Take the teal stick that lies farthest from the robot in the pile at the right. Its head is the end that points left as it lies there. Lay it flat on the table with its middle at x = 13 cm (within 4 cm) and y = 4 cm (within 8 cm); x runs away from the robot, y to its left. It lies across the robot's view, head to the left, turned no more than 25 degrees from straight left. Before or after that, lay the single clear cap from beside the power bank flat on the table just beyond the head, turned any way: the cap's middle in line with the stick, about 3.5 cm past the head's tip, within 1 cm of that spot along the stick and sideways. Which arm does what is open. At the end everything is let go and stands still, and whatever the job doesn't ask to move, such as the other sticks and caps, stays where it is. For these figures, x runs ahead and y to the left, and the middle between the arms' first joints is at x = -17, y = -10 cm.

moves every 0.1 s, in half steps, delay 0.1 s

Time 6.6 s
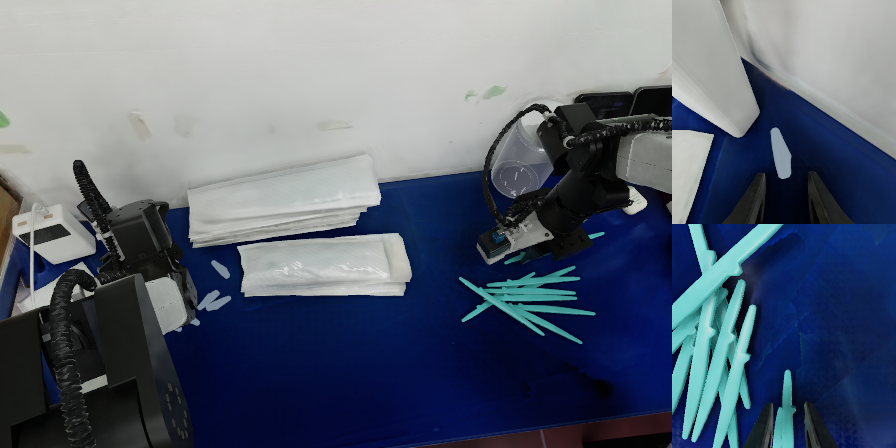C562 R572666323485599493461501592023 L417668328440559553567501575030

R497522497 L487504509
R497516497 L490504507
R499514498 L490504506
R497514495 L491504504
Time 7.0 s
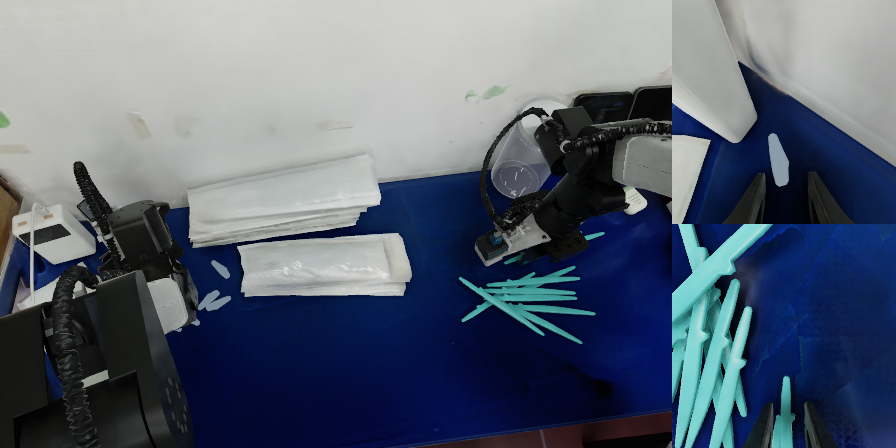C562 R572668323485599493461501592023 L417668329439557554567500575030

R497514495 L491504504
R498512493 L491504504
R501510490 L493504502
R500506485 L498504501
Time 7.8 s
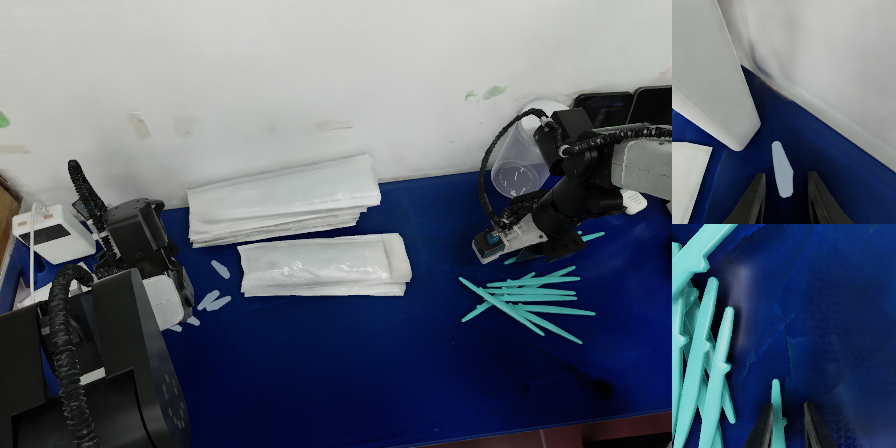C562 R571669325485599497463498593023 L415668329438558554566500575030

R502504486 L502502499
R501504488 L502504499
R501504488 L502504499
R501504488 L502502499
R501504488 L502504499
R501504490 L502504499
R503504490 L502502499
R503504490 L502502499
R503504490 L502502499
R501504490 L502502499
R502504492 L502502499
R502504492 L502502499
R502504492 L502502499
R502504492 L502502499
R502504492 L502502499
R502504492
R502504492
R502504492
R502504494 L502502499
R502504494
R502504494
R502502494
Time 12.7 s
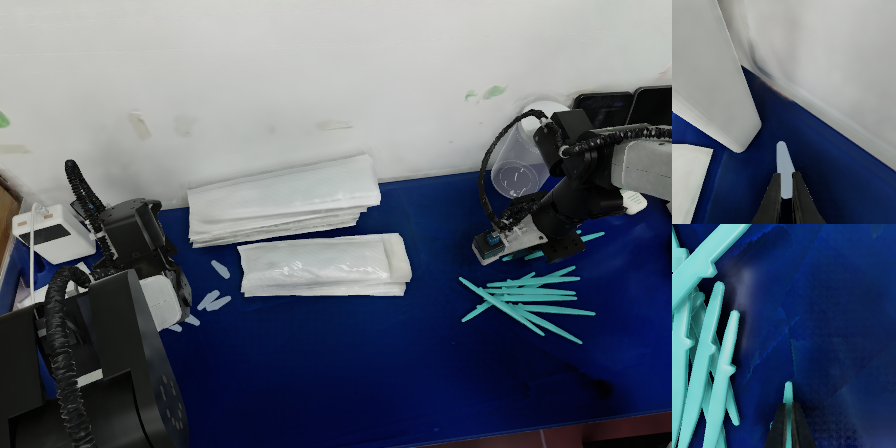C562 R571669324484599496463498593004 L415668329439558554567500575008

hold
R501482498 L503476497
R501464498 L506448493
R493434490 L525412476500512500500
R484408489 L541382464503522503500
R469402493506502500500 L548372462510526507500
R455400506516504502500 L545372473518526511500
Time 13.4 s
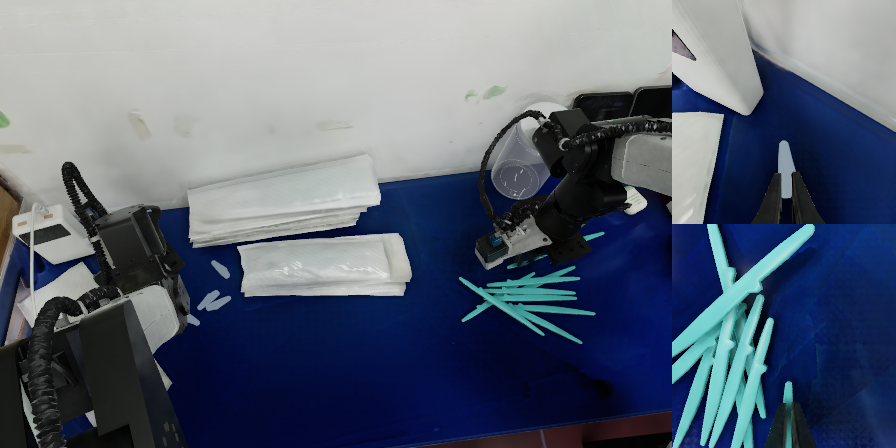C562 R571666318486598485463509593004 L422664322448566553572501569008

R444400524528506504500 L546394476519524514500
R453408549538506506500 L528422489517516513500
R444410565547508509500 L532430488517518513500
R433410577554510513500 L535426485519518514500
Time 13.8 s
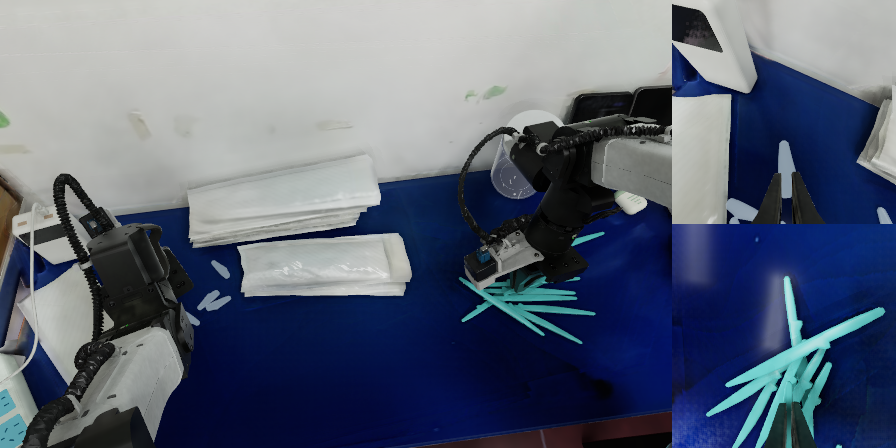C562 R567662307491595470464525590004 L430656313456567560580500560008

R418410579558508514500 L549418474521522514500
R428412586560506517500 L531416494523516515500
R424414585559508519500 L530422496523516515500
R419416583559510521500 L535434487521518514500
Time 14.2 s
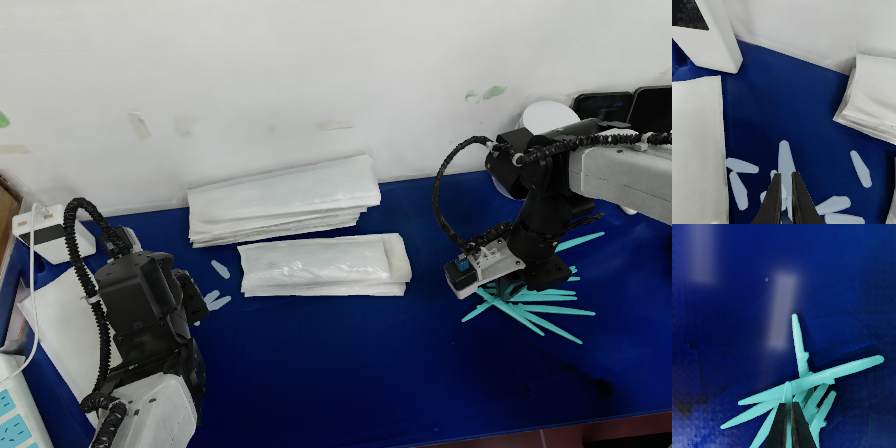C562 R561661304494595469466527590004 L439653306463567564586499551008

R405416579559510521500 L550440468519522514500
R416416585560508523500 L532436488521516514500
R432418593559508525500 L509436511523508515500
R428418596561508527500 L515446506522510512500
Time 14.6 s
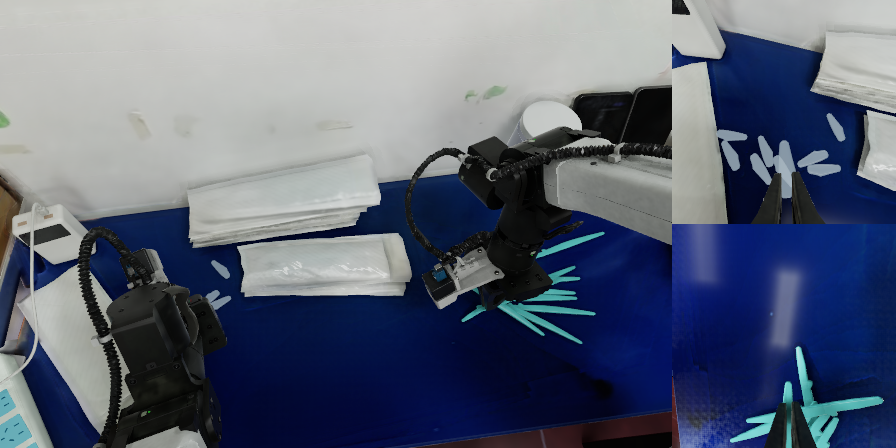C562 R555661300497595469468529590004 L447652299469567568591498542008

R431418597561506527500 L509452505520508512500
R433418600560504529500 L504446509522506512500
R438418603560504529500 L491440526523500513500
R443418607562504530500 L486442529523498515500
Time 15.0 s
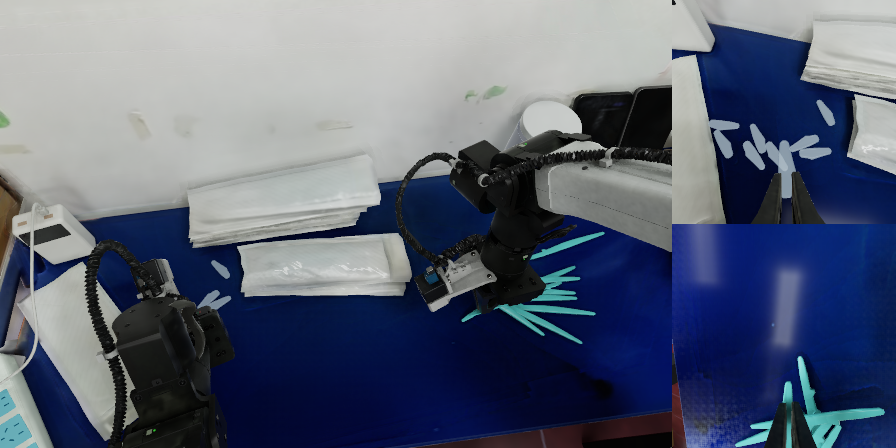C562 R553661299498595469470529591004 L450652296473567569592498538007

R443418607562502532500 L486442529523498515500
R443418607562502532500 L484442529523498515500
R426424596560502529500 L504448507522504512500
R413436575553504525500 L529456485520512512500
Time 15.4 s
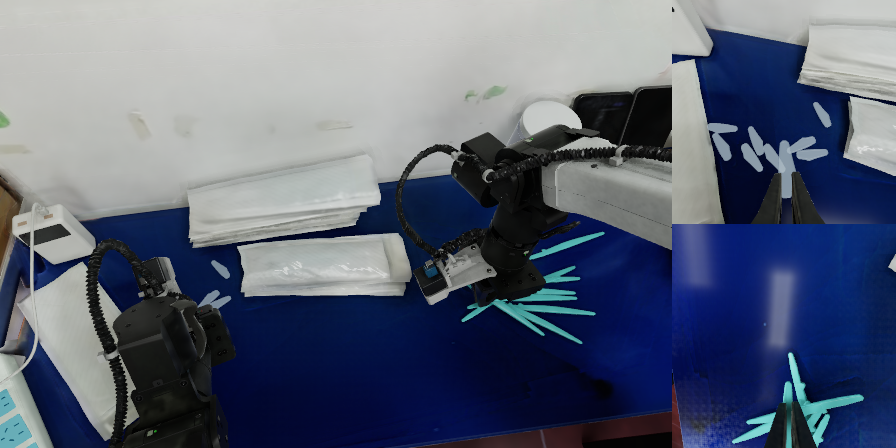C562 R551658302495597475471522593004 L451651296473566571593498537007

R424456556540502520500 L530470483514512508500
R425472539533504517500 L537498473509516505500
R419476538531508517500 L543524466501520502500
R415476538531508517500 L548532462502524501500
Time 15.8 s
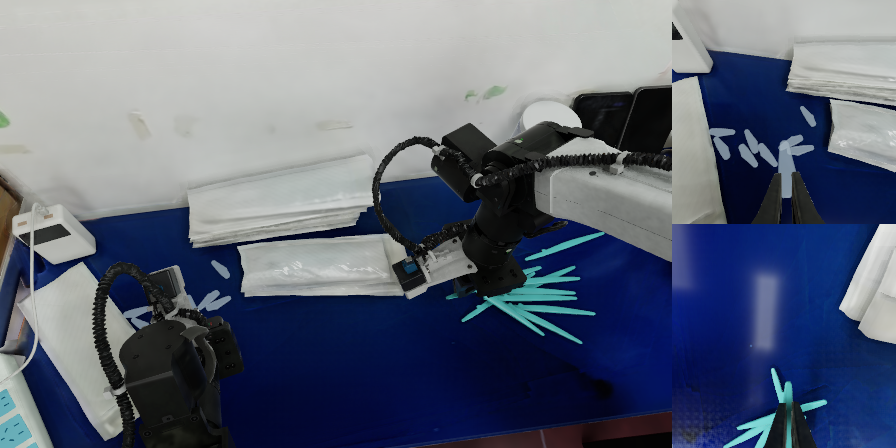C562 R543655303492598482470515594004 L456647292475559577595499531007

R402478533529508516500 L540540476504520501500
R394484531529510516500 L528552489504514501500
R409490535527510516500 L519544499506510502500
R407494530525510515500 L509530513512506501500
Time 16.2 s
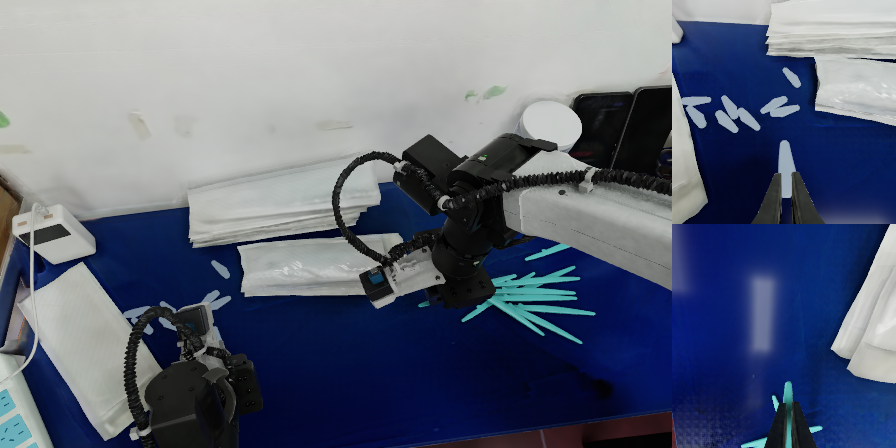C562 R532654299492599485471512595004 L462658285483563575597500523007

R407492534524512517500 L499510525518504503500
R405490536524510517500 L496502530520504503500
R410488533524510519500 L496498528520502503500
R418486535524510519500 L494492528520502503500
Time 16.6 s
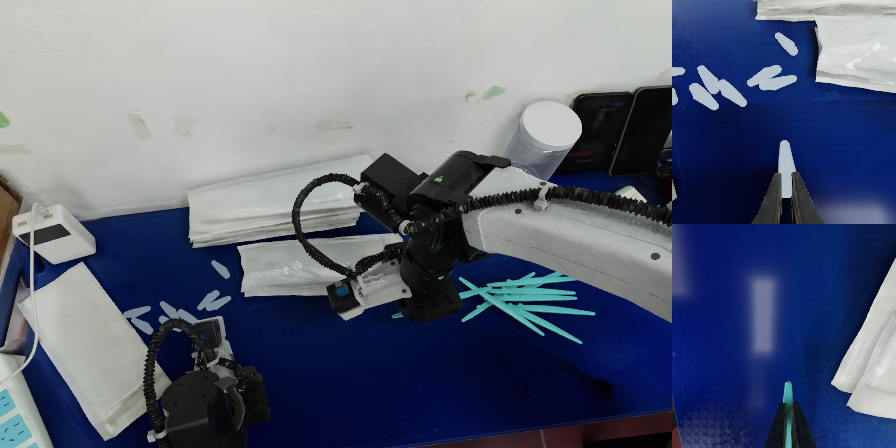C562 R524656296494599485474512596004 L463666284485565574598499521007

R425486537524508519500 L495490526519500505500
R429484538523508521500 L495488524517500505500
R437484541523506521500 L495488519515500504500
R441484542523506521500 L496492515512500503500
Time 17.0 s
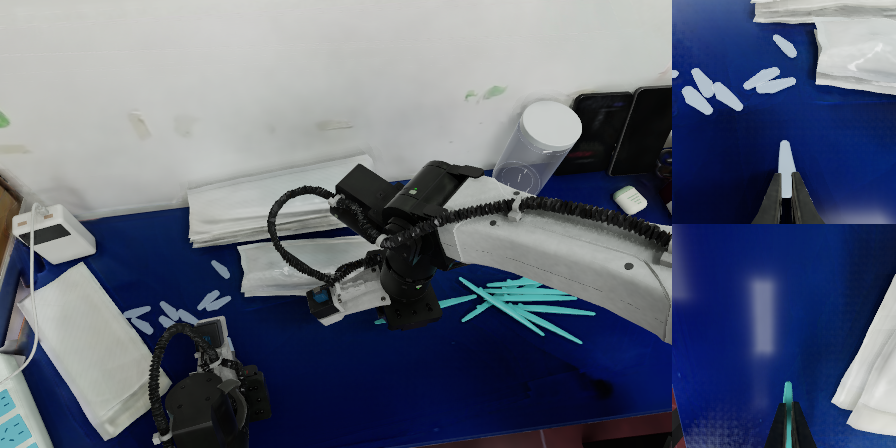C562 R518656294494599486477512597004 L463668286484562577598499520007

R438484543523504521500 L494494513510500503500
R436484542523504521500 L497496512508500502500
R435484540523504521500 L498500508508500502500
R435484538523504521500 L498502506506500502500
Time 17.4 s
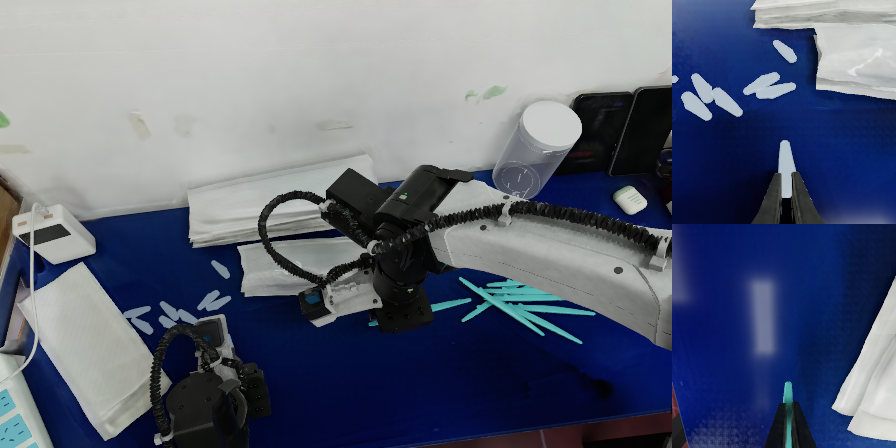C562 R516657294494599487479512597004 L463668287484561578598500520007

R441482542523502523500 L499502504
R446482543523502523500
R450482546521502522500
R452482545521502522500
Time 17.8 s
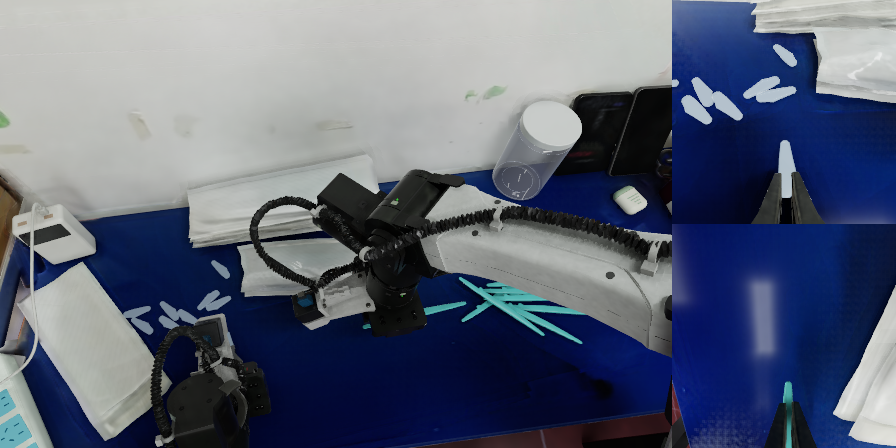C562 R515657293494599487479511597004 L462668287484559579598500520007

R452482545521500522500
R452482545521500522500
R455482541521500520500
R461484537518500517500
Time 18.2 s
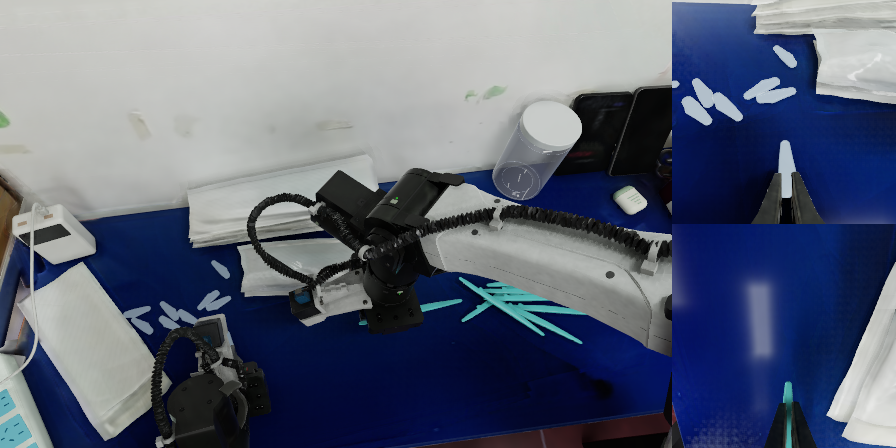C562 R512656295491599491479507598004 L462668287484558580598500520007

R472488527515500514500
R478488519509500511500
R484492512506500508500
R492492506503500505500
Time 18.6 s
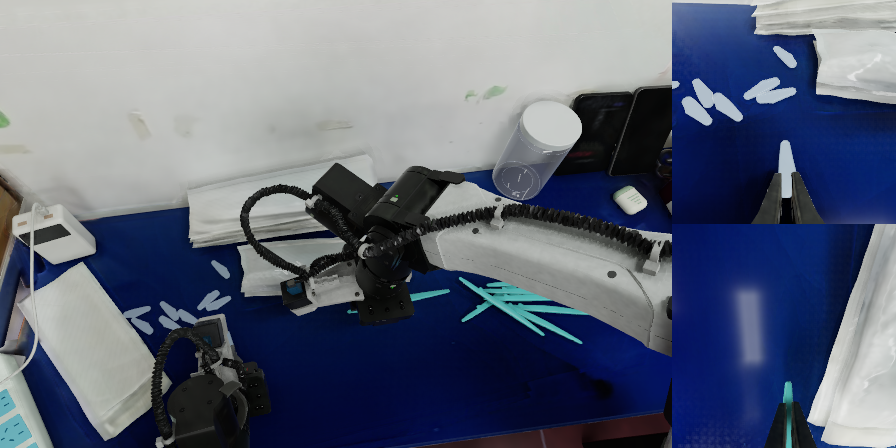C562 R510656298487599495479502598004 L462668287484558580598500520007

R495492503
R498494501
R500494500
R502496499
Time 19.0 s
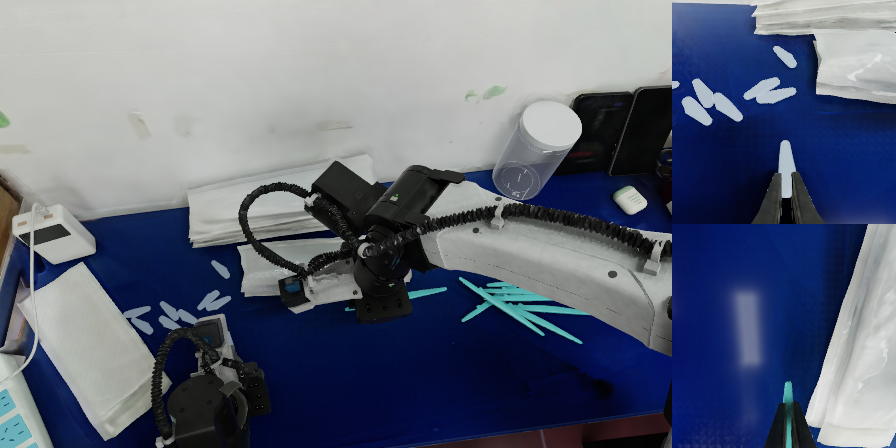C562 R509655299486599496479501598004 L462668287484558580598500520007

R502496499
R502496499
R501496498
R501496498
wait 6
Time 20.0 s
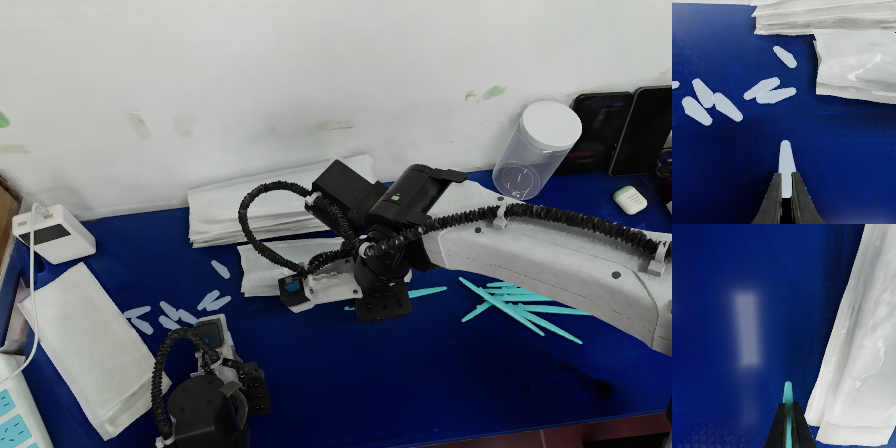C562 R509655299485599496479500598004 L462668287484558580598500520007

hold
hold
L499502498500500500529
L501500498500500500529
L499484498500500500517
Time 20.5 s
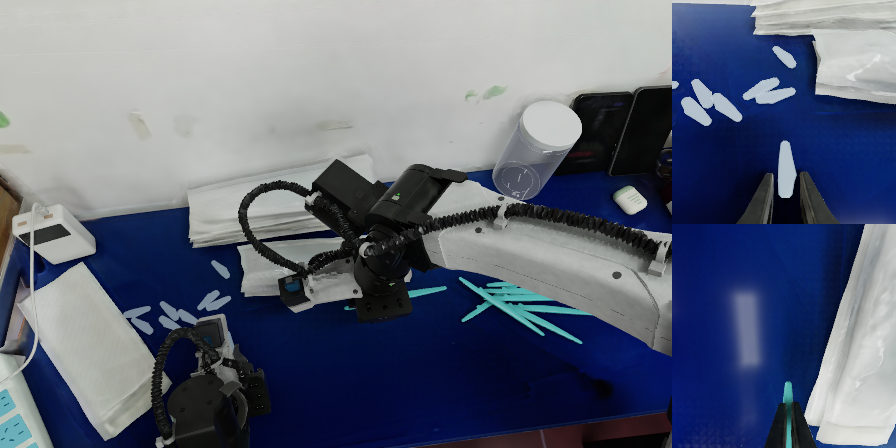C562 R509655299485599496479500598004 L463668287484558580598500520027

L499466496
R487502496 L494438492
R475502493 L488416497
R471502494 L487426501
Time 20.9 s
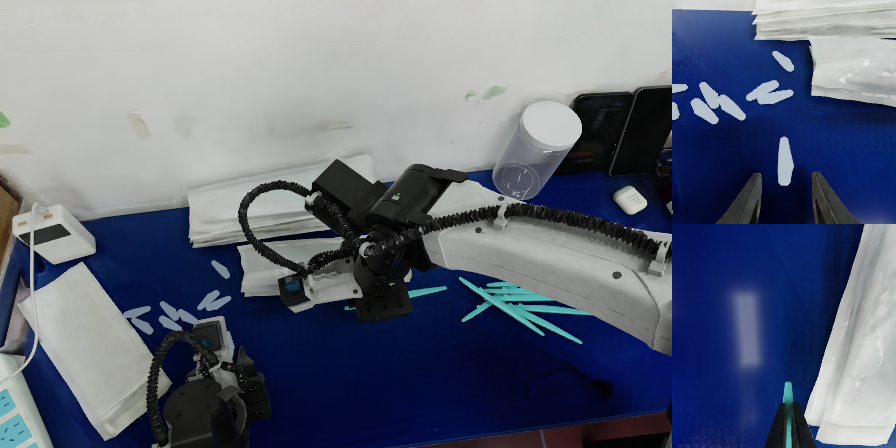C562 R508654299485599497479500598004 L463663286484558580598500520036

R452510487 L475434491489496495500
R443524480495500495500 L466442480481494493500
R444536476494500492500 L462436479483492493500
R447546473493502488500 L452434478487494494500
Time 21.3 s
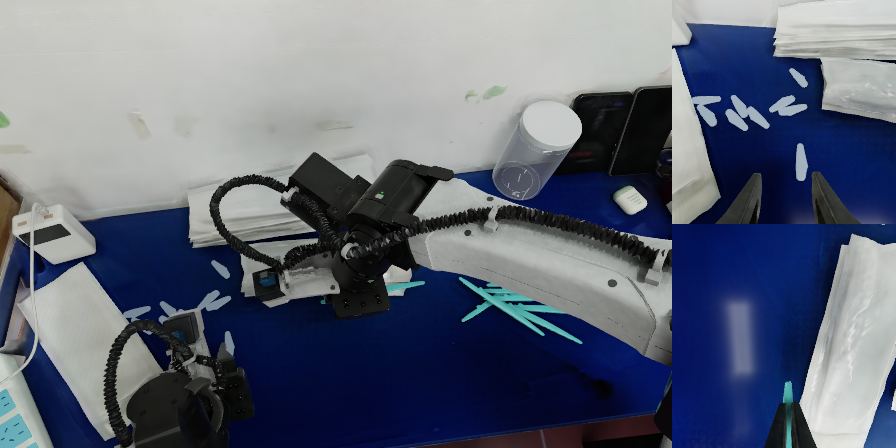C562 R499650299479598500479495598004 L458654284481561577597500524036

R449550473492502485500 L445444474485496494500
R452546478494504486500 L444450476487496494500
R456548477494502486500 L446452485490500497500
R467550478494504484500 L451458490492502498500
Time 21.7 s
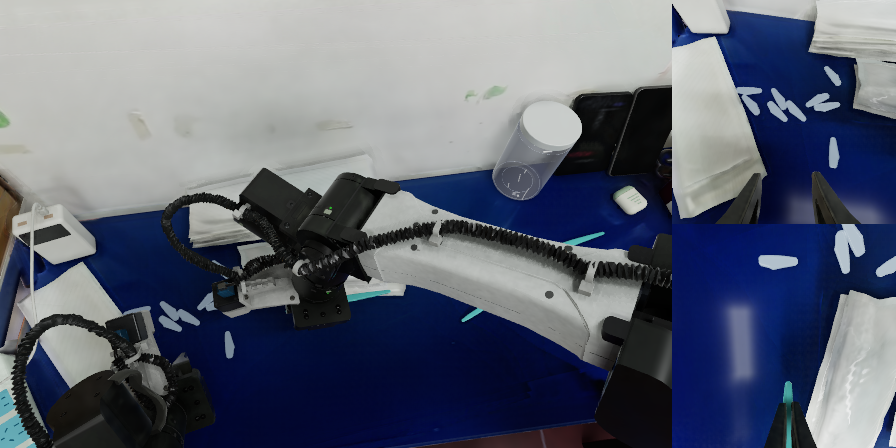C562 R488652297478598499478496598004 L448648278478570568595498532036

R472552482494504484500 L450460492496502499500
R480554484494502484500 L457458498499502502500
R492552485494502484500 L467456505505504504500
R495550488496502484500 L470458510505504505500
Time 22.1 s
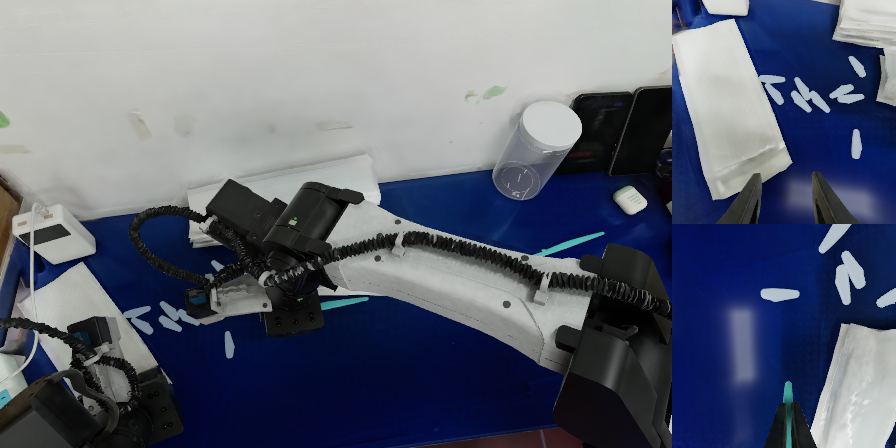C562 R481653295478598498479497598004 L441648274479576561594497535036

R497550489496502484500 L470460510505502505500
R495550488498502485500 L468458512505500505500
R497550487496500484500 L468458512505498505500
R499552487496500484500 L468458512505498505500
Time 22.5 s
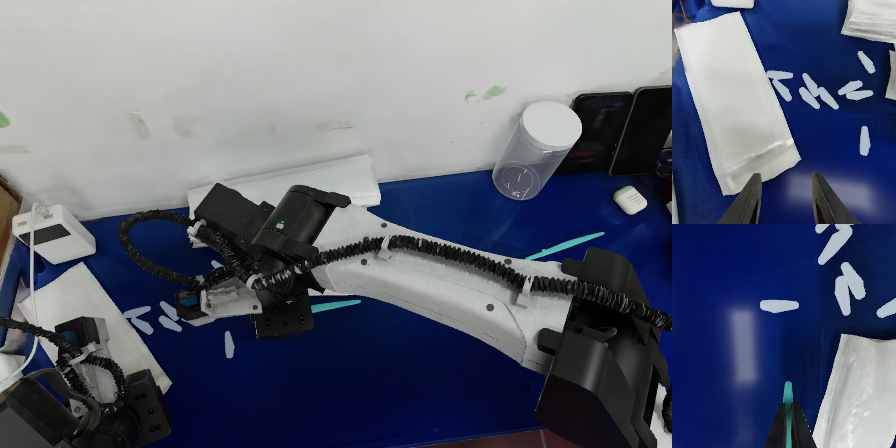C562 R479654294478598498479498598004 L439648274480579559593497535036

R499550489498500485500 L468460512505498505500
R499552489498500485500 L466460509505498505500
R503550490498500485500 L470460510506498508500
R505548491498500485500 L475460514508500508500
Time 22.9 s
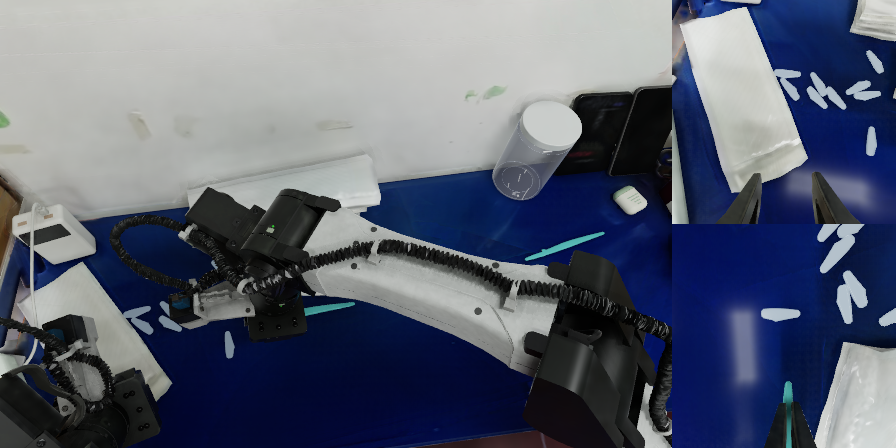C562 R477655294478598498479498598004 L436648273481580556593497537036

R510548493498502485500 L481462516510500509500
R510546493498502485500 L481462516510500509500
R510548493498500485500 L479460515510500509500
R510546493498500485500 L481460516510500509500
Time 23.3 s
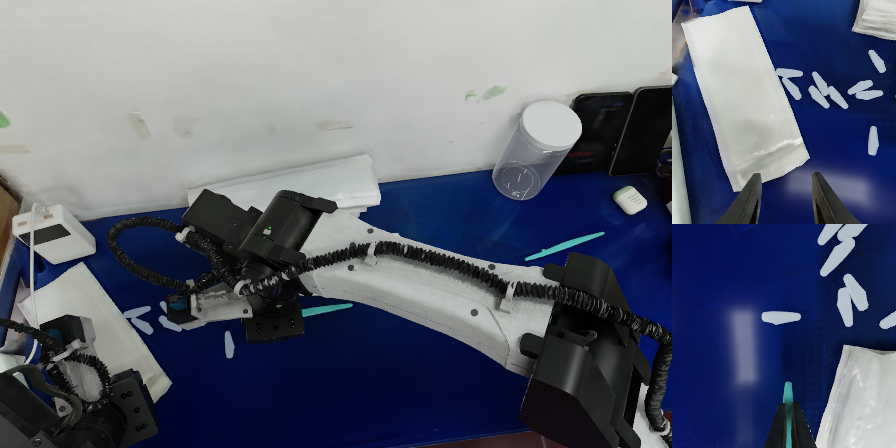C562 R476655293479598498480498598004 L436647273480581556593497537036

R510542493498500485500 L482466514508500508500
R509526496499500489500 L489478509507500506500
R504506499 L495488505
R501494502 L497490503
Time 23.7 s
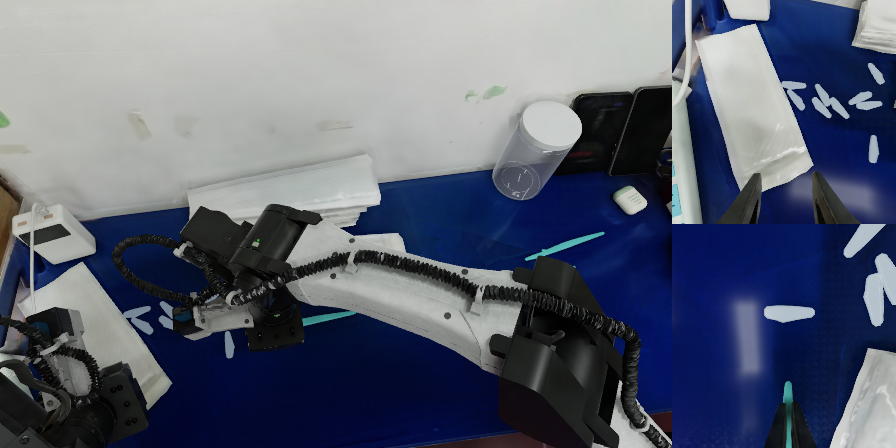C562 R478661292486599496479501598004 L434644274478579558593499537036

R499494502 L499490504
R499496502 L499490504
L497492503
L499496504
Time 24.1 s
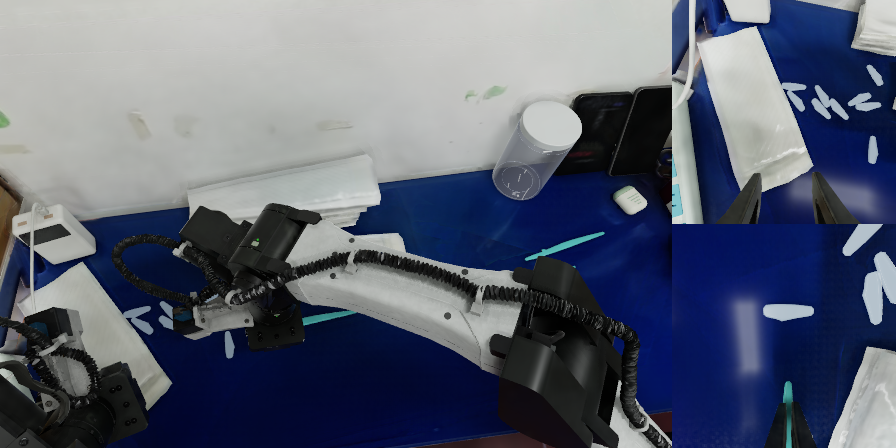C562 R478661292486599497479500598004 L434643274478578558593499537036

L497498503
L497498503
hold
hold
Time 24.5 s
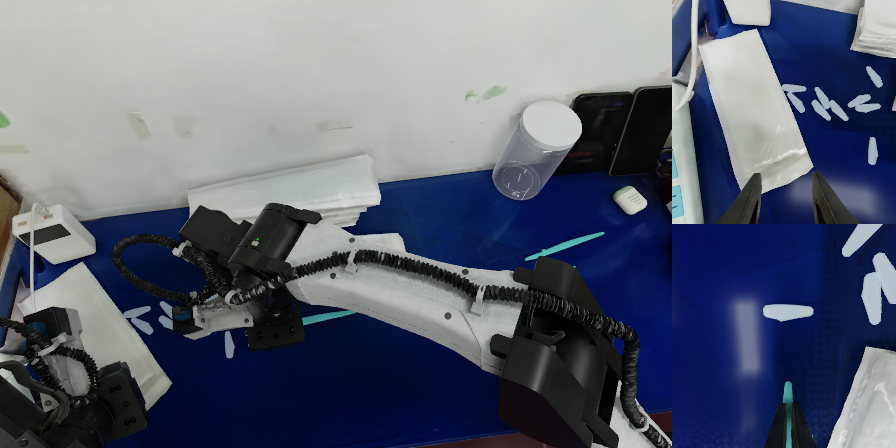C562 R478661292486599497479500598004 L434643275477578559593499537036

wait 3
R496512499
R494524498
R494524498
R495534496
R495540495
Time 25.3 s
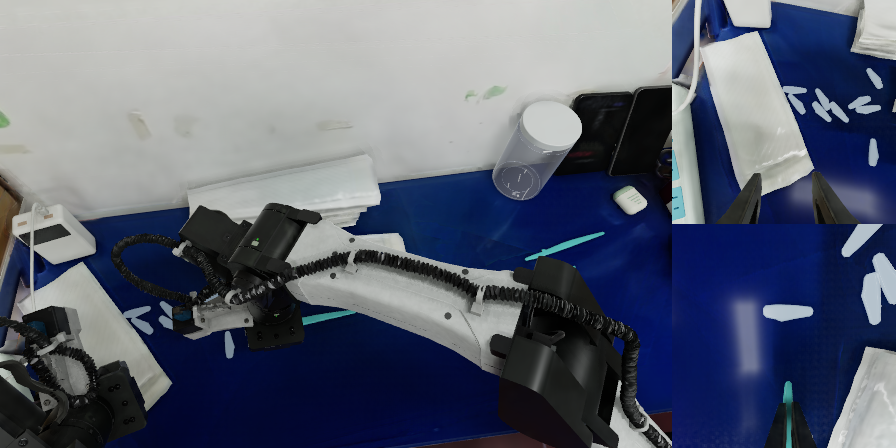C562 R477661293485599497479500598004 L433643275477577559593499537036

R495546495
R498550493
R498544493
R498546491
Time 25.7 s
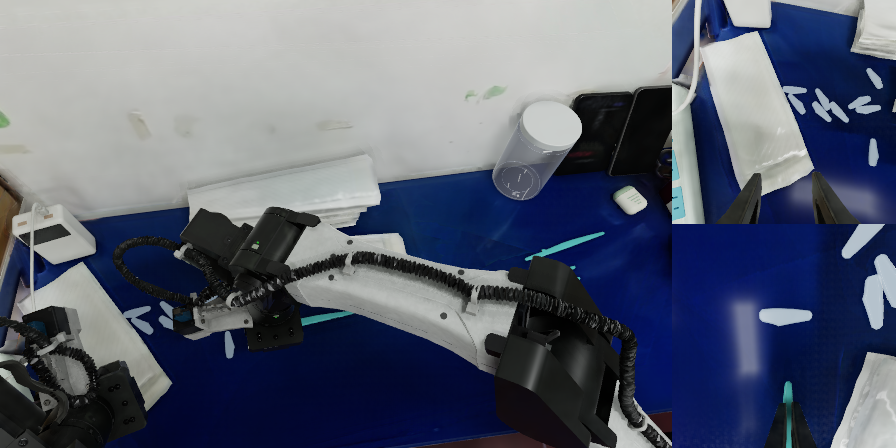C562 R477663293485599497479500598004 L433643275477577559593499537036

R498544493
R498546491
R500542492
R500536492
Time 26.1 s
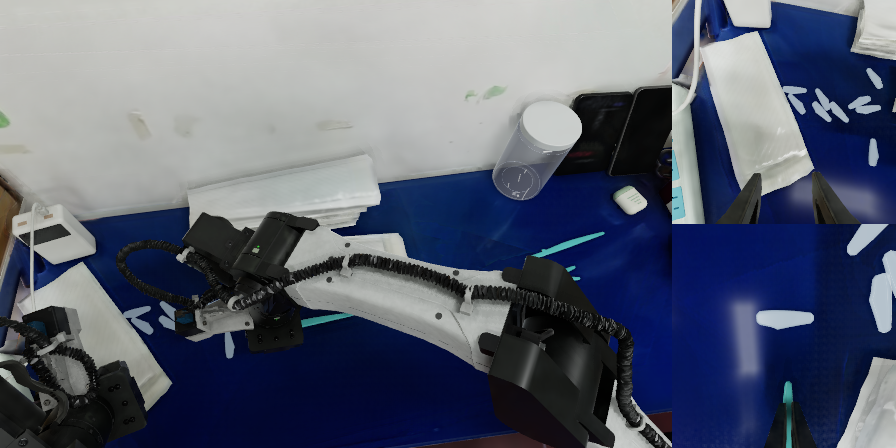C562 R477665293485599497480500598004 L433643275477577559593499537036

R498532491
R500530492
R500530492
R500528492
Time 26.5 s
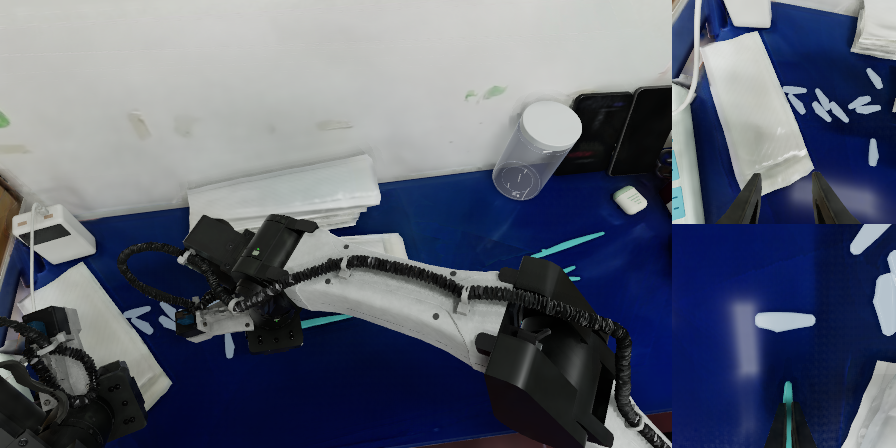C562 R477667292485599497480500598004 L433643275477577559593499537036

R499518496
R498506499
hold
hold
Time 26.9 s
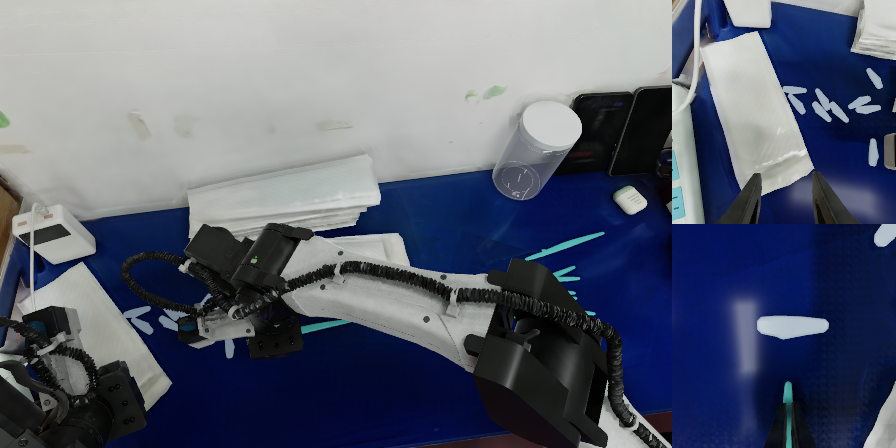C562 R477669292486599497479500598004 L433643275477577559593499537036

hold
hold
R502498499500500500536
R502496499500500500536
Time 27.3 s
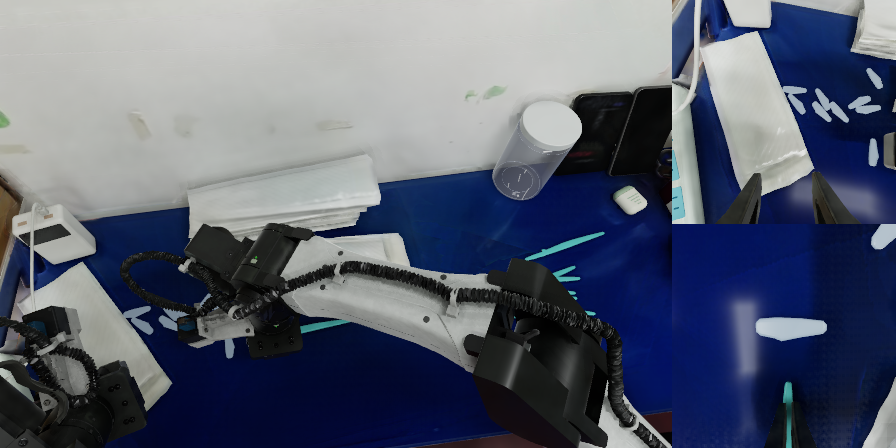C562 R477669292486599497479500598012 L433643275477577559593499537036

R502484499500500500520
R504472501
R508446502
R509420505
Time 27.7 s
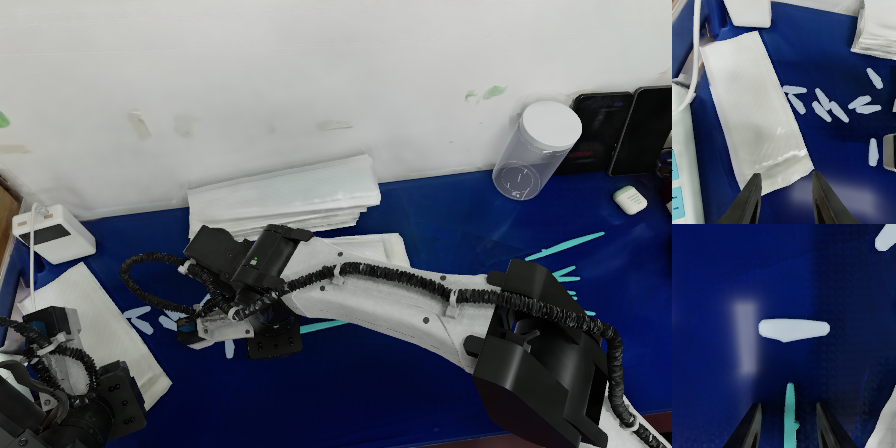C562 R477669291486599496479501598039 L433643275477577559593499537036

R533394509
R554374513
R565382514
R564396516503500505500
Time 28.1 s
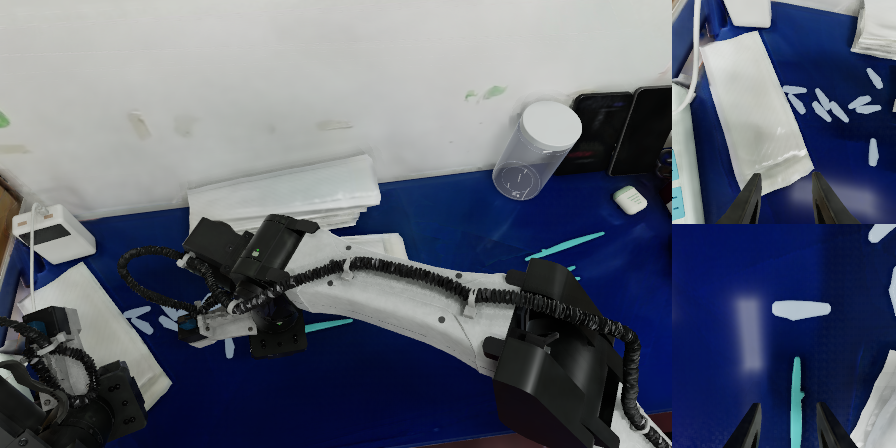C562 R480662291488599496480502598039 L433643275477577559593499537036

R553422517
R545446509
R538454504
R532450505501496504500
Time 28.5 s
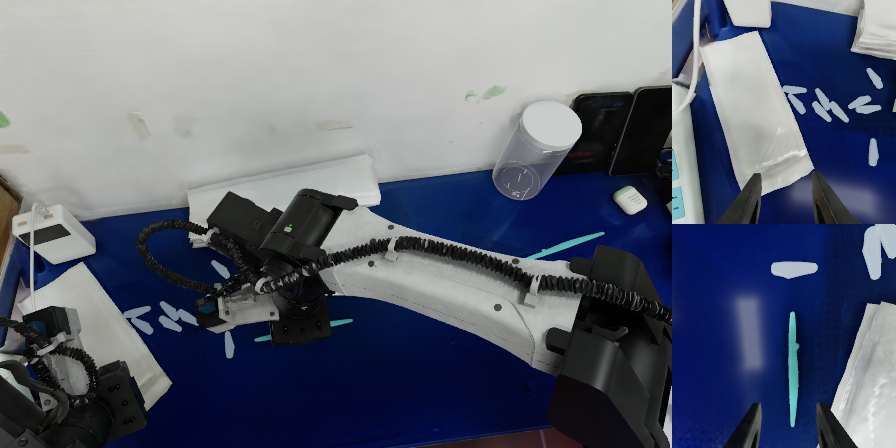C562 R487656292488599496481502598039 L433643275477577559593499537036

R529442508502496507500
R526438511504496507500
R526440509504496507500
R523444506502496507500
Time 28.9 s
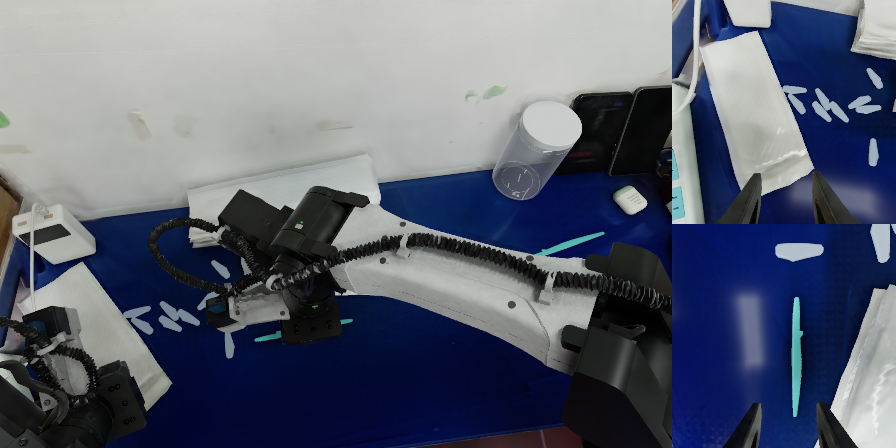C562 R489655293488599496480502598039 L433643275477577559593499537036

R521450506502498507500
R515452506502498507500
R513452506502498507500
R510452507502498507500
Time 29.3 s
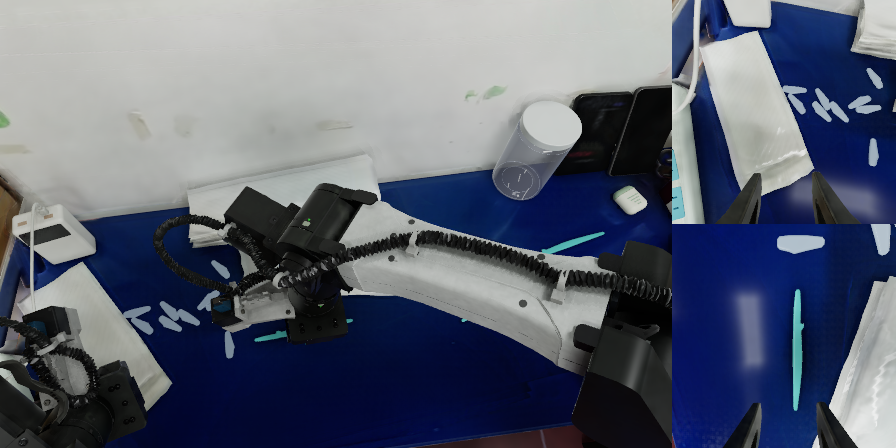C562 R491654293488599496480502598039 L433643275477577559593499537036

R510452507502498507500
R509456505502498507500
R506468502
R501486498
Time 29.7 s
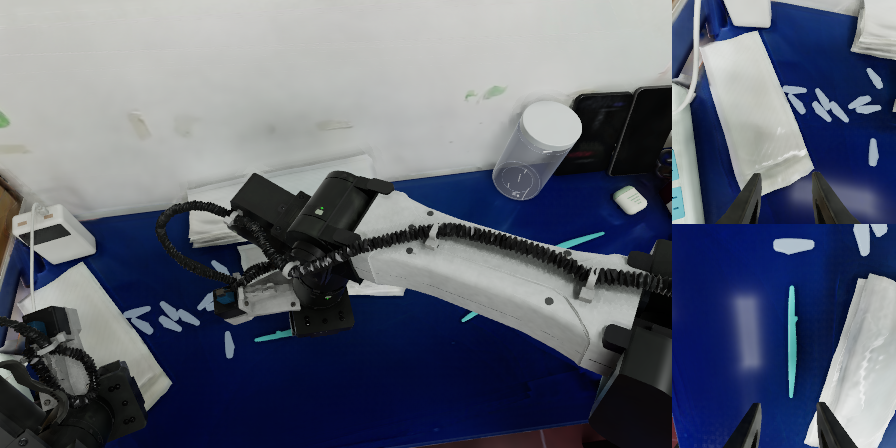C562 R492649294486599498480500598039 L433643275477577559593499537036

R499502496
R499506498
R496506499
R496506501
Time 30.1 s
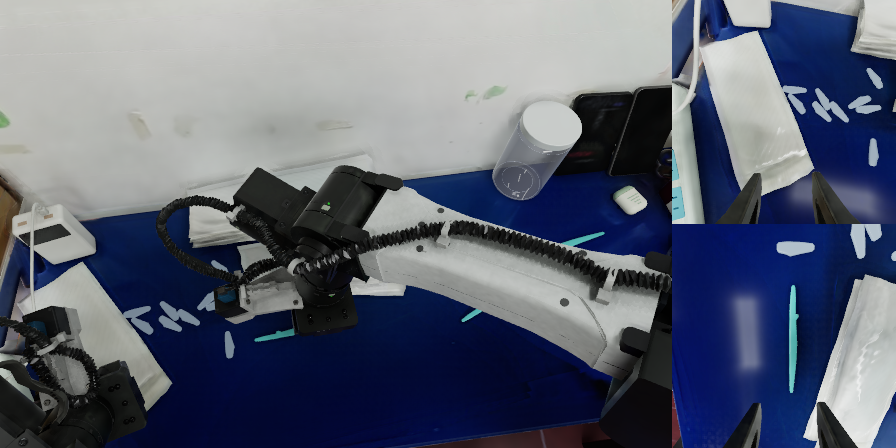C562 R493647293485599497479500598039 L433643275477577559593499537036

R498506501
R498506501
R498506501
R498506501
R498504501
R498504501
R498504501
R498504501
R498504501
R498504501
R498504501
R498504501
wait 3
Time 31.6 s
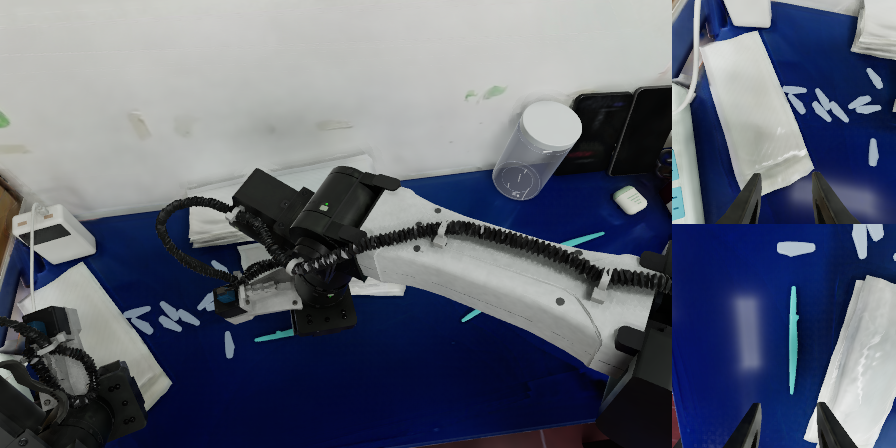C562 R492648293485599497479500598039 L433643275477577559593499537036

hold
hold
hold
hold
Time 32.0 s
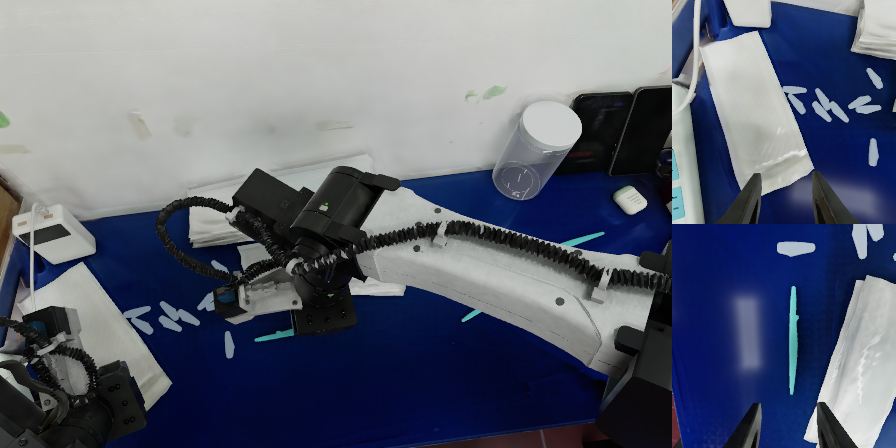C562 R492648293485599497479500598039 L433643275477577559593499537036

done
